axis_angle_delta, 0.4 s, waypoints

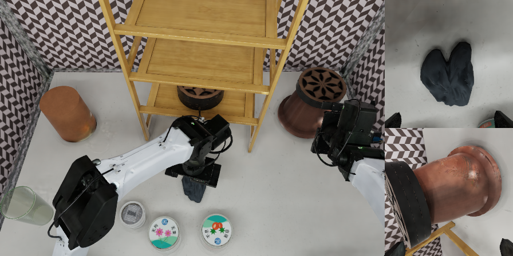R 416 -361 159, 77 -11 -63, -62 9 -78, 94. L 285 0 71, -1 1 -100, -26 -97 0, 94. Camera 2 -8 830, 51 1 -86, 1 -100 -1

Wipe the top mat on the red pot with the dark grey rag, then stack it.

right position: 1.1 0.0 1.6; rotation: -0.03 -0.98 0.19 3.1; gripper: 9.4
left position: 0.1 -0.1 0.2; rotation: -0.68 -0.67 -0.28 0.5; gripper: 9.4
